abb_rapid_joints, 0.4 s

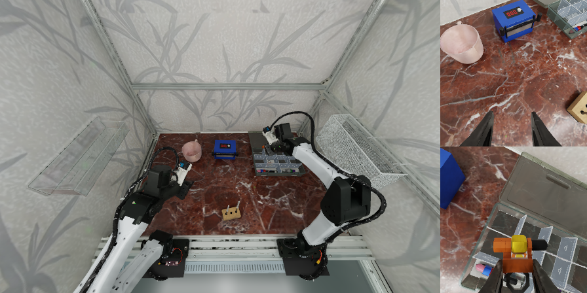R joints 12 101 85 -37 3 -15, 458 -221 169, 59 7 -80, 36 -91 19, 28. L joints -16 45 48 -46 11 10, 235 203 213, 63 -38 -67, -51 -86 0, 39. Camera -45 55 798, 63 1 -77, 0 -100 -1
T_ROB_R: MoveAbsJ [11.7,101.1,84.6,-37.2,3.3,-14.6], vmax, fine, tool0;
T_ROB_R: g_MoveTo 28.5;
T_ROB_L: MoveAbsJ [-16.2,45.5,48.3,-45.7,11.0,10.1], vmax, fine, tool0;
T_ROB_L: g_MoveTo 39.3;

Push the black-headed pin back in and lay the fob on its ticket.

T_ROB_R: MoveAbsJ [3.8,128.7,121.0,-78.0,-3.6,4.1], vmax, fine, tool0;
T_ROB_R: g_MoveTo 0.0;
T_ROB_L: MoveAbsJ [-16.3,44.7,48.6,-44.0,11.1,9.8], vmax, fine, tool0;
T_ROB_L: g_MoveTo 40.3;
